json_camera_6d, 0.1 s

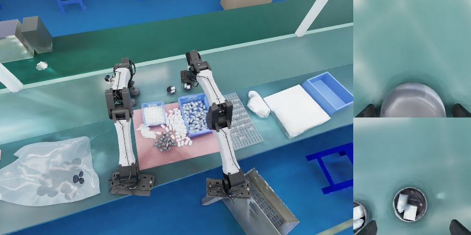R 79 -228 1094, -9 -2 100, 99 -9 9, 79. L -322 -148 1133, -35 36 86, 32 -82 48, 83. Camera 940, 2 -48 -88
{"right": {"position": [0.079, -0.228, 1.094], "rotation": [-0.089, -0.996, -0.031, 0.992, -0.092, 0.087], "gripper": 0.079}, "left": {"position": [-0.322, -0.148, 1.133], "rotation": [-0.879, -0.445, -0.169, 0.323, -0.818, 0.476], "gripper": 0.083}}

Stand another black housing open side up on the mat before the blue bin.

{"right": {"position": [0.079, -0.226, 1.097], "rotation": [-0.090, -0.996, -0.025, 0.992, -0.092, 0.087], "gripper": 0.078}, "left": {"position": [-0.321, -0.149, 1.133], "rotation": [-0.881, -0.443, -0.168, 0.322, -0.819, 0.475], "gripper": 0.079}}
